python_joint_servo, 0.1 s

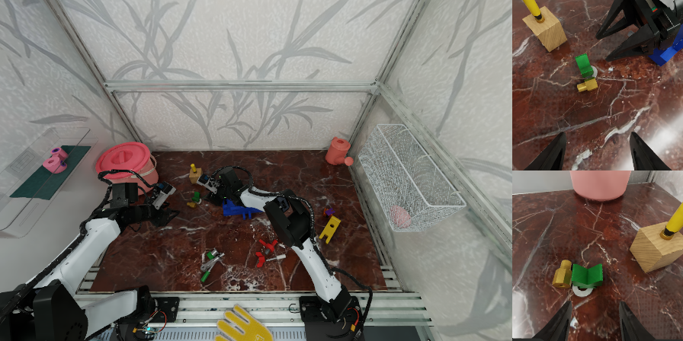R joints 41 138 98 6 -28 -20, 422 165 55, 24 83 -50, 96 -26 3, 47. L joints 7 71 46 -32 27 35, 310 267 124, 53 -39 -75, -58 -81 1, 56. Camera -53 -57 797, 64 0 -77, 0 -100 0
right.servo_j([0.712, 2.414, 1.707, 0.099, -0.493, -0.344])
right.gripper.move(0.047)
left.servo_j([0.118, 1.246, 0.798, -0.558, 0.468, 0.611])
left.gripper.move(0.056)

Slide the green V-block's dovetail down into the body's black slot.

right.servo_j([0.717, 2.438, 1.730, 0.096, -0.523, -0.350])
right.gripper.move(0.046)
left.gripper.move(0.055)
